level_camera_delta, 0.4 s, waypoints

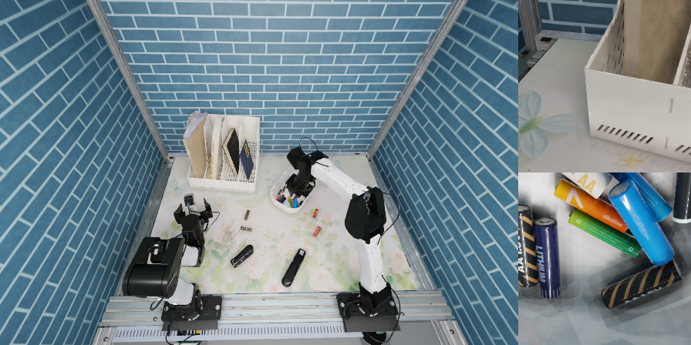R 159 783 514, -15 99 4, 79 15 -60, 11. L -265 769 462, -29 18 94, 96 3 29, 91. Camera 895, 1 77 64, 100 -1 0

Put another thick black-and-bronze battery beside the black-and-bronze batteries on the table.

R461507534502500504499 L500500500
